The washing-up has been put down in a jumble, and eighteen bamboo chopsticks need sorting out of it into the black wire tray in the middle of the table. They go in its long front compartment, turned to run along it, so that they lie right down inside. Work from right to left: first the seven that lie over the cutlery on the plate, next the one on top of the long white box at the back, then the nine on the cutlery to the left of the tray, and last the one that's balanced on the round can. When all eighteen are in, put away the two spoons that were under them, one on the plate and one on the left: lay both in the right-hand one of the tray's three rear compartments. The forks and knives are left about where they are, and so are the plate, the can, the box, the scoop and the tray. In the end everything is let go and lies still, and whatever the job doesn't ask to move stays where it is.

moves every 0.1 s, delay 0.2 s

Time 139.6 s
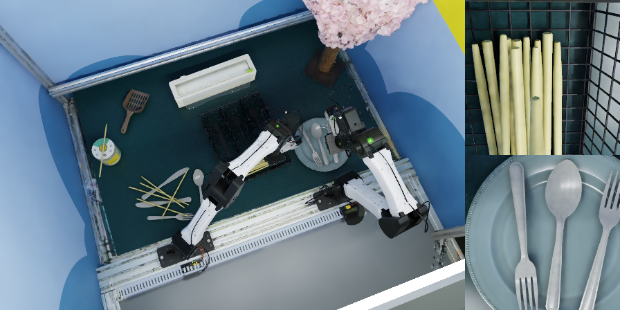C572 R589793359486593534594502535022 L540831352500600500542500409003

L501516506502500502498
L499516503501500503498
L497516502501500504498
L497516501501500504498
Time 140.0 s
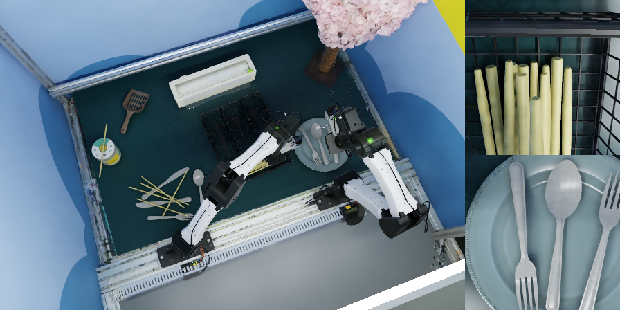C572 R589793359486593534594502535022 L541833353502600503542501409003

L497516500500500504498
L497513499499500504498
L498508499
hold
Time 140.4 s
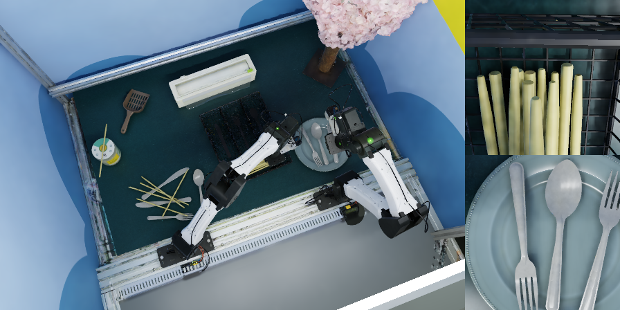C572 R589793359486593534594502535022 L541836354500600503542503409003

L500497500
L500497500
L500497500
L500497500
